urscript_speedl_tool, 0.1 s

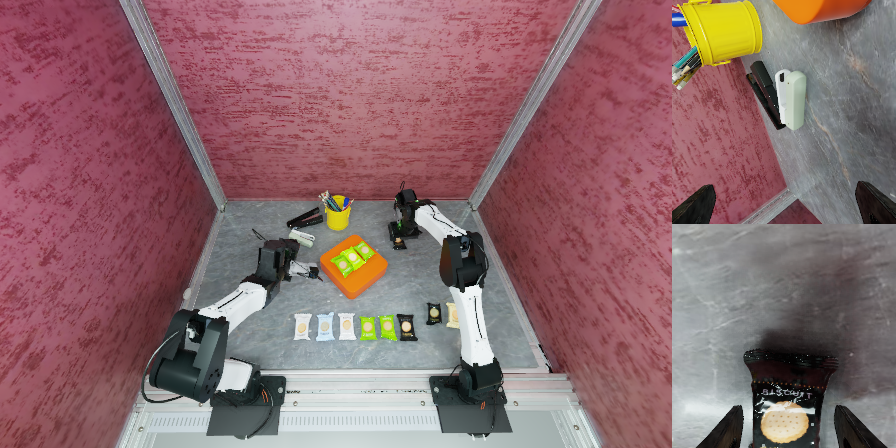R 262 869 660, -4 97 25, 99 1 13, 58. L -145 767 513, 15 55 82, -26 82 -50, 91. Camera 893, 1 77 64, 100 -1 0

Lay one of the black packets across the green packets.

speedl(in_tool([0.001, 0.004, -0.001, -0.01, -0.04, 0.00]), a=5) # right
rq_move(92) # right
speedl(in_tool([0.000, 0.000, 0.000, 0.00, 0.00, 0.00]), a=5) # left
rq_move(1) # left
